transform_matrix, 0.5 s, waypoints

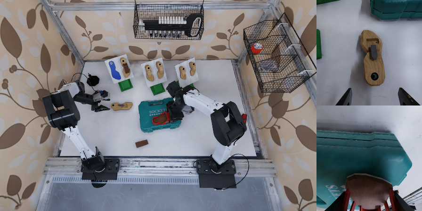R 261 -72 80, -8 29 -95, -97 -25 0, 61. L 348 307 68, 10 -71 -70, -99 -13 0, 63. Camera -122 -27 947, 47 3 -88, 1 -100 -2
right matrix: 0.238 -0.968 -0.077 0.261 -0.922 -0.250 0.295 -0.072 -0.305 0.001 -0.952 0.080; gripper: 0.061
left matrix: 0.092 -0.991 0.095 0.348 -0.692 -0.132 -0.710 0.307 0.716 0.000 -0.698 0.068; gripper: 0.063

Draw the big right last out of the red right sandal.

right matrix: 0.240 -0.968 -0.068 0.264 -0.921 -0.249 0.299 -0.070 -0.307 -0.009 -0.952 0.079; gripper: 0.020
